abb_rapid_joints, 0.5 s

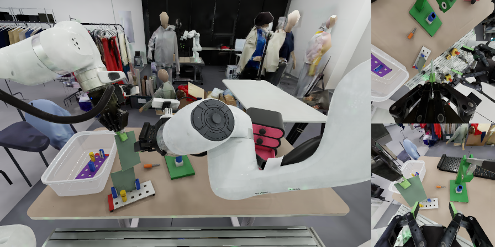R joints 18 -19 40 -140 -44 167 82, 323 94 240, 64 39 -66, 38 -91 -17, 84. L joints 16 -29 -26 -130 -33 92 26, 346 204 265, -21 -34 -92, -41 -82 40, 2. Camera -118 11 589, 86 -3 -50, -2 -100 2
T_ROB_R: MoveAbsJ [17.6,-19.2,39.5,-140.5,-43.7,166.6,82.0], vmax, fine, tool0;
T_ROB_R: g_MoveTo 83.6;
T_ROB_L: MoveAbsJ [15.6,-28.8,-26.4,-129.6,-33.2,92.0,25.6], vmax, fine, tool0;
T_ROB_L: g_MoveTo 2.2;

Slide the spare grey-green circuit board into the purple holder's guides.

T_ROB_R: MoveAbsJ [4.1,-1.5,60.6,-128.4,-70.1,135.7,114.3], vmax, fine, tool0;
T_ROB_L: MoveAbsJ [20.5,-34.4,-27.5,-134.5,-27.2,103.0,22.1], vmax, fine, tool0;
T_ROB_L: g_MoveTo 0.0;
